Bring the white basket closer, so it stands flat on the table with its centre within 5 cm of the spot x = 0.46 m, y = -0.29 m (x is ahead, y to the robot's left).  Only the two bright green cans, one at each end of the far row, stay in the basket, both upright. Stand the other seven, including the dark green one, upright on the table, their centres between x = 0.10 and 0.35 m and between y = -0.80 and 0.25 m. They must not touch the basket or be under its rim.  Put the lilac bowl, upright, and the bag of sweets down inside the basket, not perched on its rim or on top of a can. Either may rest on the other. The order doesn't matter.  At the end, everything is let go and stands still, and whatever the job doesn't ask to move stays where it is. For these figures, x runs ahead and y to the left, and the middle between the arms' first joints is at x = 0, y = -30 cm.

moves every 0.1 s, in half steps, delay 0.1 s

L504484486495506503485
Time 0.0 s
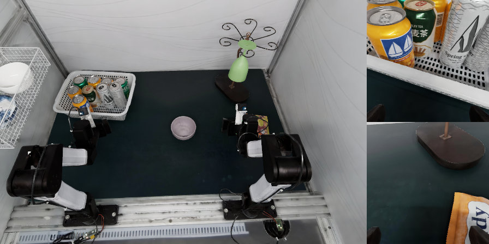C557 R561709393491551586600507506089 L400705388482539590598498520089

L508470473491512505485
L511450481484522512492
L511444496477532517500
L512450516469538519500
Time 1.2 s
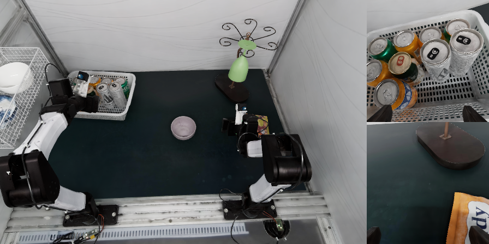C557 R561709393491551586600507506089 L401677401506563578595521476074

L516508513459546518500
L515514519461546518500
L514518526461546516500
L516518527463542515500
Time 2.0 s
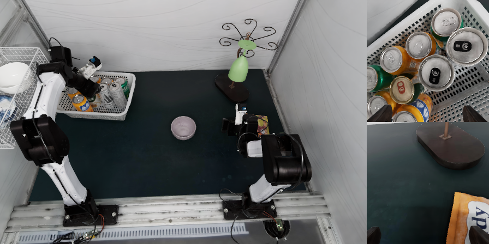C557 R561709393491551586600507506089 L401676415515584553576525440074

L518512499481518503500
L516512502484516501500
L514512502484514501500
L512512502486514502500
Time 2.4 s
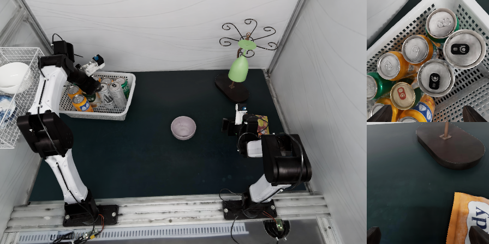C557 R561709393491551586600507506089 L402676418517587546570523432074

L512512502486514502500
L513512494488510502500
L512512490490508500500
L512512486490506500500
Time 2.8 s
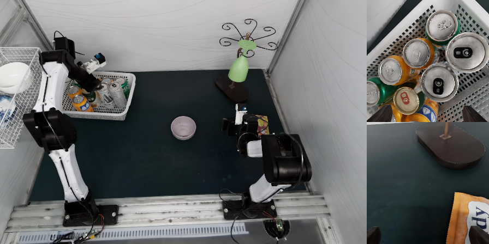C557 R561709393491551586600507506089 L402676420517588544567522429074

L510510489492504499500
L507508491494504499500
L507508495494504499500
L507506495494504499500
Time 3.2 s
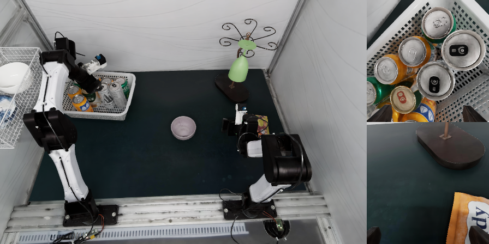C557 R561709393491551586600507506089 L403677419517589542567521428074

L507506495494504499500
L507508495
L507510495
L509510495
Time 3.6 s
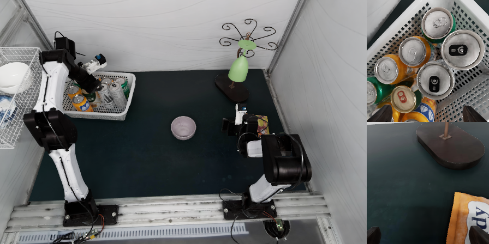C557 R561709393491551586600507506089 L403676419517589542566521428074

L507510495
L507510495
L507510495
L512534504
L515558510
L515558510
L516556513
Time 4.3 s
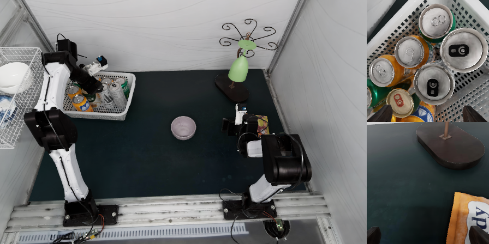C557 R561709393491551586600507506089 L404683419518590539566518427074

L513544520
L511548518
L510536514
L510534514
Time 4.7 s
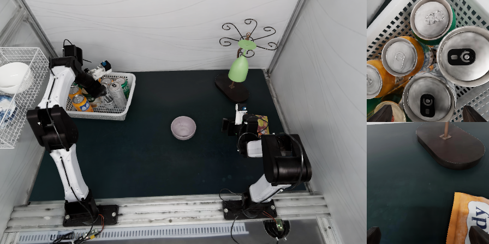C557 R561709393491551586600507506089 L405688421518590540565520427074

L510534512
L511536508
L511540506
L509538505
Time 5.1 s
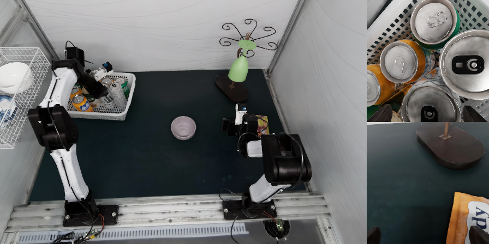C557 R561709393491551586600507506089 L405690423518589541565521427074

L509536505
L510538504
L510534502
L508530501
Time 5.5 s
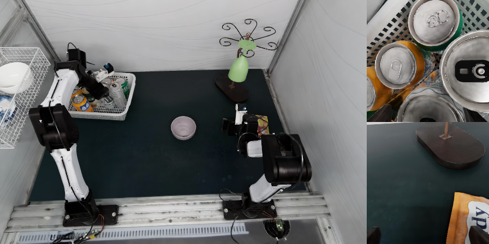C557 R561709393491551586600507506089 L405693423518589542565521427074

L508524499
L509522497
L509522497
L507522497
L507522497
L507522497
L507520497
L507520497
L507520497
L507520497
L507520497
L507520497
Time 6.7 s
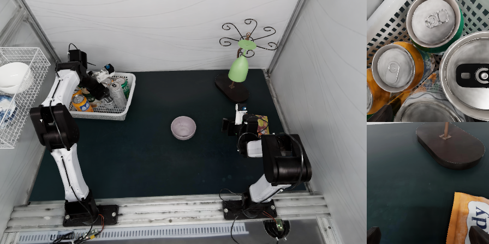C557 R561709393491551586600507506089 L406694424518589541565521427074

L507514497
L505508497
hold
hold
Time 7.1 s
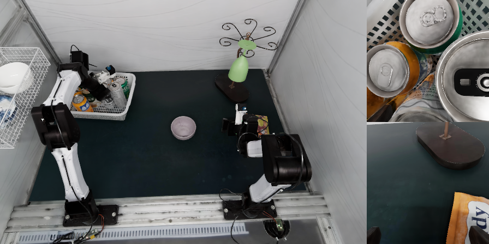C557 R561709393491551586600507506089 L406696424518590540565519427074

hold
L500500498500500500466
L500500498500500500467
L500500502502500500479
L498500502502500502479
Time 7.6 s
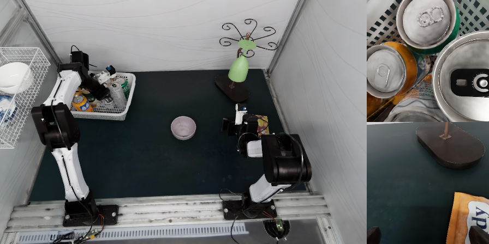C557 R561709393491551586600507506089 L407696423519590539565518427063

L498500502502500502479
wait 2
L498458498
L499416496
L508374477
L516340460506502499480
L519366458507502497480
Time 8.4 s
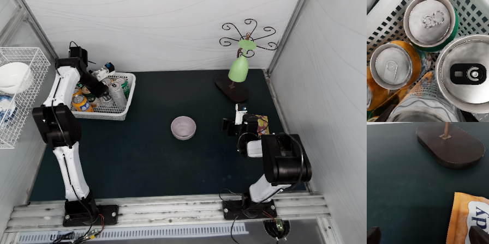C557 R561709393491551586600507506089 L407687422517591537565518426061

L528364440507502497480
L532350424507500495490
L528356438513500496490
L521366457519500497490
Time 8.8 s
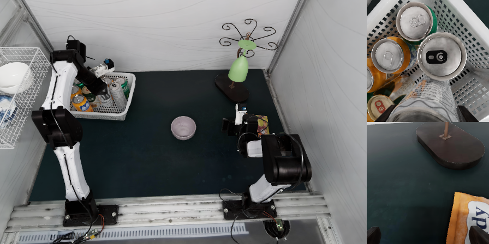C557 R561709393491551586600507506089 L410679415518593532565513425061

L523362441521500497490
L531354420517500497490
L527370429517500497490
L532376422519500497490
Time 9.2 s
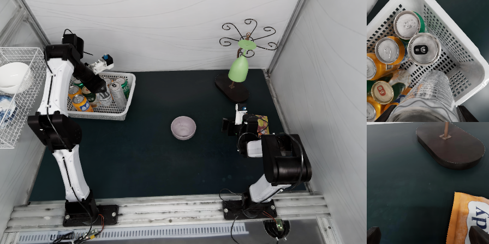C557 R561709393491551586600507506089 L414668408519593532565513425061

L531390418519500495490
L533402408517500497490
L525414431517500497490
L527426431517498497490
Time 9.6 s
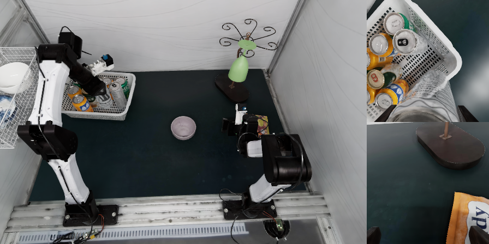C557 R561709393491551586600507506089 L418660397519592533564514425061

L527440427517498497490
L532450414515498496490
L526442435519498495490
L527436442523498495490
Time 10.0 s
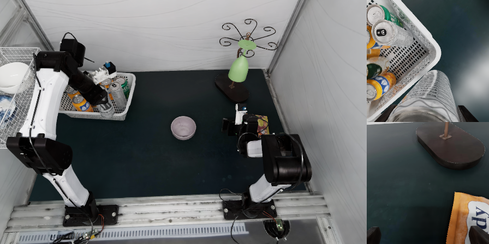C557 R561709393491551586600507506089 L424659383519593530564511424061

L527442442523498495490
L534452426521498495490
L526450439519498495490
L526450439521496495490
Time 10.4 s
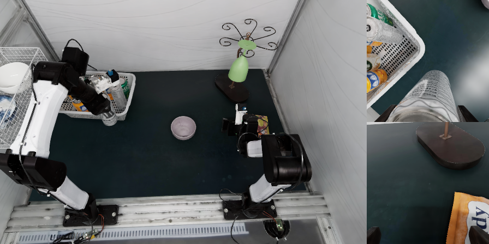C557 R561709393491551586600507506089 L429657372520593532563513423061

L526456439521496495490
L530468424517496495490
L524464439517496493490
L518474446517494493490
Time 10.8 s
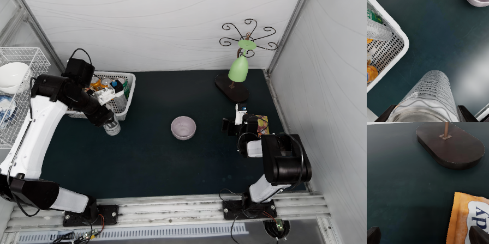C557 R561709393491551586600507506089 L434657361520592533562514423061

L518492448517494493490
L523508441515494494490
L521494459517496493490
L516500474520494491490
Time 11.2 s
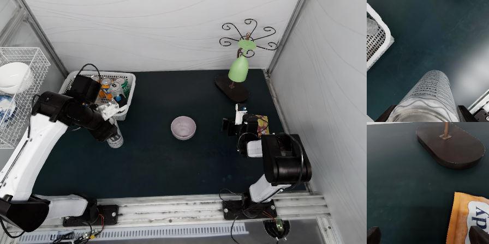C557 R561709393491551586600507506089 L437662351519593532562513423061

L512516486522492489490
L513536484520492491490
L514518490520494491490
L516514500522496489490
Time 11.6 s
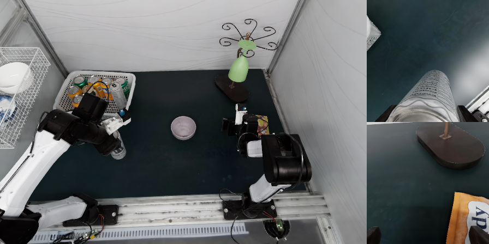C557 R561709393491551586600507506089 L439674343519593530563513423061

L515520508524494488490
L516536502522496489490
L513520506520496489490
L514516512522496489490
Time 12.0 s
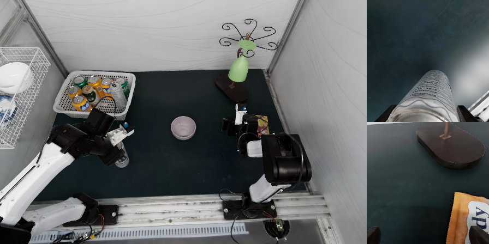C557 R561709393491551586600507506089 L439685339518593531563513423061

L515512521524496488490
L515514519522496487490
L515508519520496489490
L514498525522496487490
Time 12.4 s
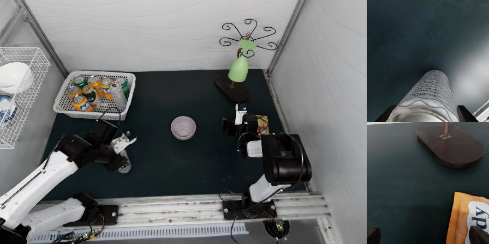C557 R561709393491551586600507506089 L440693338519593532563514424061

L514490526522498487490
L512484526522498489490
L512480526520498489490
L512482526518498491490
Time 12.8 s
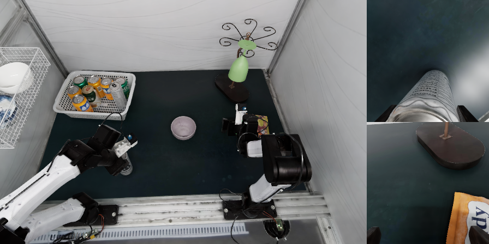C557 R561709393491551586600507506089 L440697338520592534564514424061

L512488526518498491490
L512492528518498491490
L512498528515498492490
L508498526513496494490
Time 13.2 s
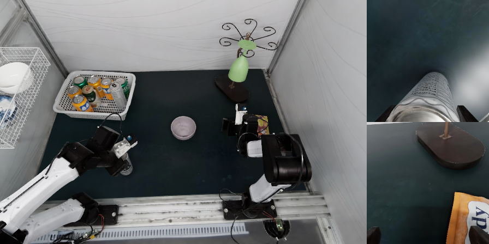C557 R561709393491551586600507506089 L441697338523590536564514424061

L504496525512496498490
L501494522512496498490
L499496520510496500490
L495496517510496502490
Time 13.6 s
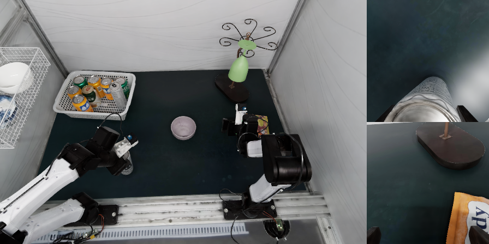C557 R561709393491551586600507506089 L443697339525589538564514425060

L494498513508496503490
L492498511505496505490
L491500509503496505490
L491500507503496505490
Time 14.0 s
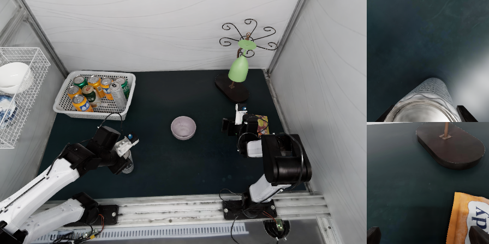C557 R561709393491551586600507506089 L443697341525588540565515425060

L489498506503498505490
L489498506503498505490
L489500506503498505490
L491500505
L491500505
L491500505
L491500505
L491500505
L493500503503498505527
L498498502503498505527
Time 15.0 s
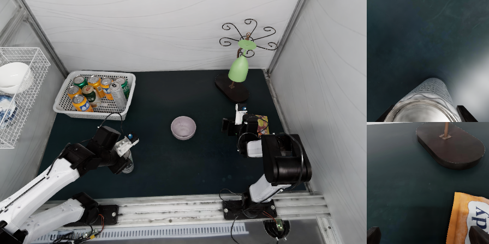C557 R561709393491551586600507506089 L443697341525588540565515425063

L498498502503498505520
L500490502
L488450500
L479410495
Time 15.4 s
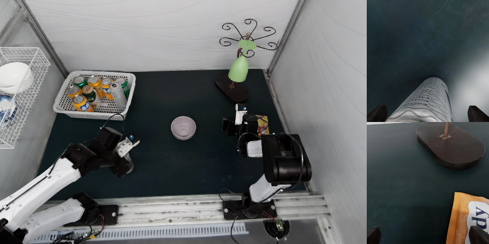C557 R561709393491551586600507506089 L443698340523589539564517425085

L469386515505490497500
L464382537505484495500
L461428555499480496500
L468466562495480495500
